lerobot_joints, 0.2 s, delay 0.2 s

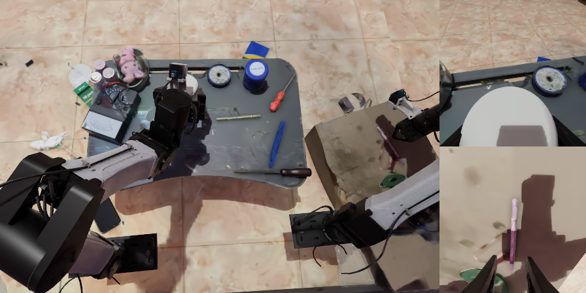R joints -50 130 81 -41 1 -72, 243 -586 196, -2 0 -100, 35 -94 -1, 33. L joints -34 100 39 29 -18 -12, 388 64 337, 84 -21 -50, -24 -97 1, 78. Camera 64 30 966, 25 -6 -97, -12 -99 3
{"right_j1.pos": -50.0, "right_j2.pos": 130.4, "right_j3.pos": 80.7, "right_j4.pos": -41.0, "right_j5.pos": 0.8, "right_j6.pos": -72.2, "right_grip.pos": 34, "left_j1.pos": -33.9, "left_j2.pos": 100.4, "left_j3.pos": 39.5, "left_j4.pos": 29.2, "left_j5.pos": -18.1, "left_j6.pos": -11.9, "left_grip.pos": 83}

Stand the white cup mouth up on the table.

{"right_j1.pos": -50.0, "right_j2.pos": 130.4, "right_j3.pos": 80.7, "right_j4.pos": -41.0, "right_j5.pos": 0.8, "right_j6.pos": -72.2, "right_grip.pos": 34, "left_j1.pos": -31.7, "left_j2.pos": 100.0, "left_j3.pos": 59.0, "left_j4.pos": -17.4, "left_j5.pos": -10.6, "left_j6.pos": -16.2, "left_grip.pos": 69}
